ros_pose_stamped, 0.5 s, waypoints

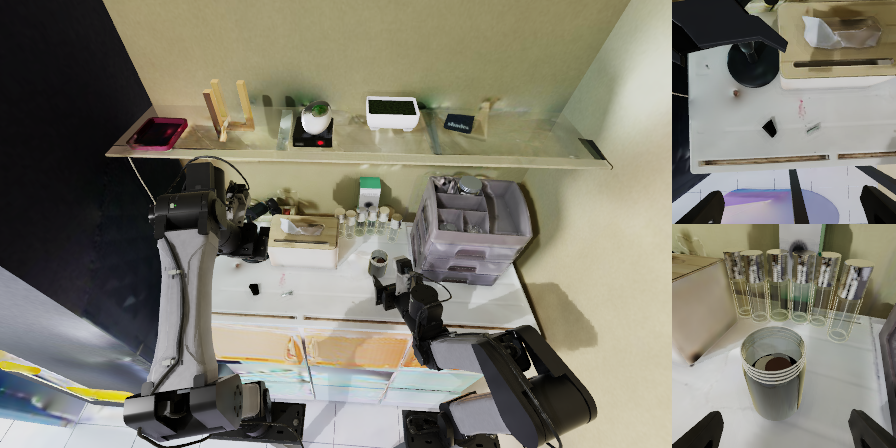R 343 -89 63, 91 32 -27, 33 -94 0, 85. L 277 259 254, 44 -3 -90, -2 -100 2, 92. Camera -96 41 774, 66 3 -75, 5 -100 1
right_pose: {position: {x: 0.3433, y: -0.0889, z: 0.0626}, orientation: {x: -0.786, y: -0.132, z: -0.595, w: 0.101}}
right_gripper: {position: 0.0848}
left_pose: {position: {x: 0.2775, y: 0.2585, z: 0.2535}, orientation: {x: 0.974, y: -0.007, z: 0.224, w: 0.012}}
left_gripper: {position: 0.0920}

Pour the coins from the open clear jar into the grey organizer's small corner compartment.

right_pose: {position: {x: 0.3483, y: -0.0839, z: 0.0758}, orientation: {x: -0.773, y: -0.134, z: -0.611, w: 0.106}}
right_gripper: {position: 0.0836}
